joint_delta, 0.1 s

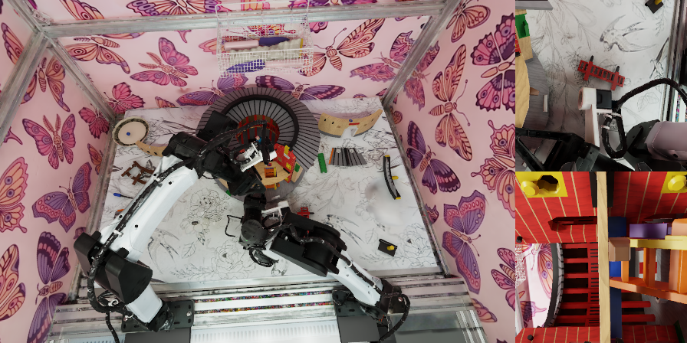R joints 61 137 57 87 74 85, 355 -9 92, 97 -24 0, 1 2 -100, 12. L joints -33 107 105 -67 38 29, 294 -8 247, -10 -68 -73, -91 -24 34, 33. Camera 25 7 869, 44 -2 -90, -6 -100 -1

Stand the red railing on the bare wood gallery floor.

R517498487516519485499
